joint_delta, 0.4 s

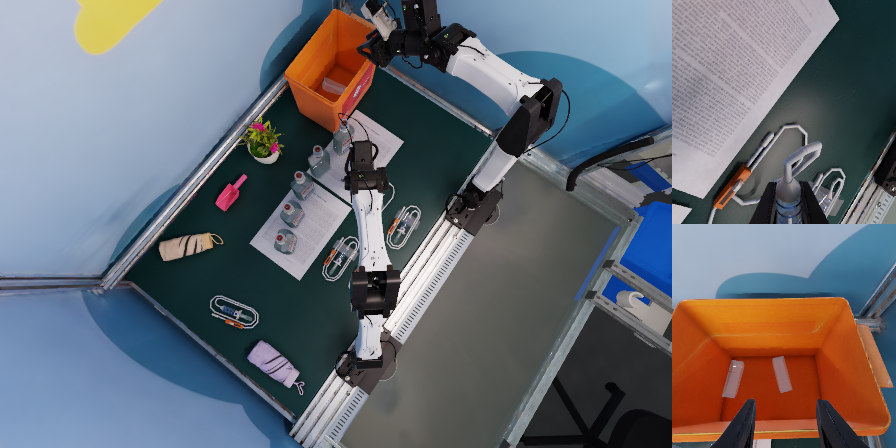R joints -12 102 94 -25 -12 -7, 520 -378 271, 84 4 -54, 3 -100 -2, 40. L joints -50 132 119 -58 22 -10, 283 -139 103, -10 -47 -88, -68 -61 40, 17. Camera 211 167 941, 11 -14 -98, -80 -60 0

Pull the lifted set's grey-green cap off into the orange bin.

R508325240683445507501 L515437474567535350483
